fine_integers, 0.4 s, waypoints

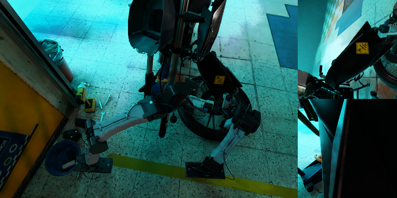R 438 -411 344, 89 46 -5, 45 -89 -10, 46. L 270 -204 676, 56 -76 -33, -50 1 -87, 92. Camera -105 -13 1268, 49 3 -87, 5 -100 -1
43806,-41135,34435,-19924,-3779,-18515,4618,26950,-20434,67565,-12260,21327,-17310,9186

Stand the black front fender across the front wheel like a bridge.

43133,-40751,34848,-19918,-3786,-18438,4569,26952,-20443,67565,-12255,21314,-17340,9220
